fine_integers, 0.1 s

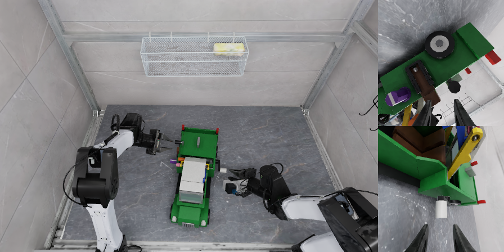R 298 -103 89, 63 65 -42, 61 -8 79, 33. L 421 149 119, 20 -80 -57, 83 -17 53, 31. Camera -111 65 899, 63 0 -78, 0 -100 0
29769,-10295,8880,15283,20288,16034,3277,42138,14910,11907,18672,11621,-3529,3084

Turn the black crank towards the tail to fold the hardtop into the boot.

29769,-10295,8880,15281,20289,16033,3266,43410,15075,12680,18033,11443,-3314,3200
